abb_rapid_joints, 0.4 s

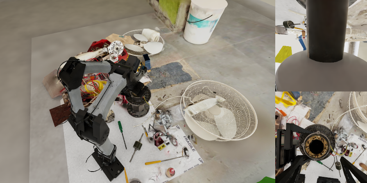R joints 23 88 93 -71 7 12, 329 -29 259, 41 5 -91, 17 -99 2, 94. L joints 3 101 68 -44 71 -105, 347 11 187, 13 -94 -31, 99 14 -2, 91. Camera -5 -392 893, 41 44 -80, 73 -68 0
T_ROB_R: MoveAbsJ [23.5,88.5,93.2,-71.2,7.2,12.2], vmax, fine, tool0;
T_ROB_R: g_MoveTo 93.9;
T_ROB_L: MoveAbsJ [3.2,100.9,67.9,-43.9,71.4,-105.3], vmax, fine, tool0;
T_ROB_L: g_MoveTo 91.0;

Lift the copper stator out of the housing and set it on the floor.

T_ROB_R: MoveAbsJ [25.1,89.3,87.6,-60.6,8.5,14.9], vmax, fine, tool0;
T_ROB_R: g_MoveTo 94.6;
T_ROB_L: MoveAbsJ [3.5,101.0,68.0,-44.3,71.2,-105.2], vmax, fine, tool0;
T_ROB_L: g_MoveTo 80.6;
